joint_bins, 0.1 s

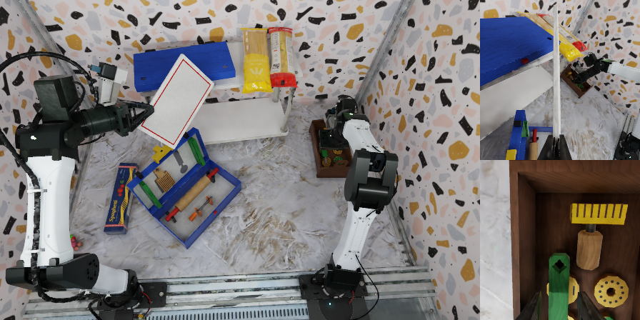R joints -10 124 99 -47 -6 -7, 485 -372 57, 33 5 -94, -3 -100 -6, 35. L joints 1 86 110 -57 51 3, 350 181 439, 54 -78 -33, -67 -63 39, 5. Camera -121 -12 949, 53 -3 -85, -5 -100 0

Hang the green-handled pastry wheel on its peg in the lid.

128 129 128 128 128 128 95 128 128 128 128 128 128 0
